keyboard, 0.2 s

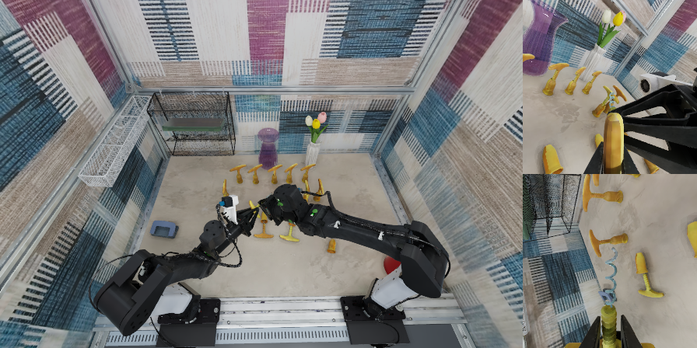R -4 686 418, -61 55 57, 41 83 -37, 16. L -28 693 396, 69 3 73, 62 -55 -56, 12. Camera 883, -1 78 63, 100 1 0

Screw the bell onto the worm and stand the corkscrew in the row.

R> z20 L> x12
